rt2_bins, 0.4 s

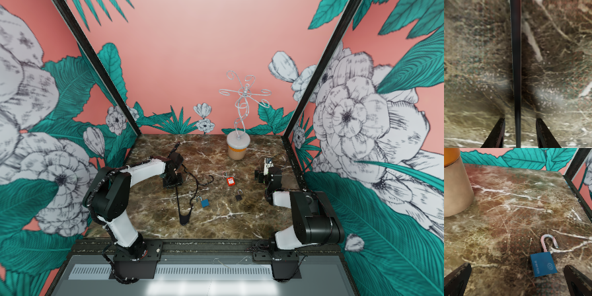R 383 -325 69, 86 -11 -49, -8 -99 9, 97. L 302 198 17, 1 1 -100, 30 -96 -1, 33. Camera -52 -61 799, 64 -1 -77, 0 -100 1

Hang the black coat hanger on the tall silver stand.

0 128 128 128 128 128 128 0 128 128 128 128 128 128 164
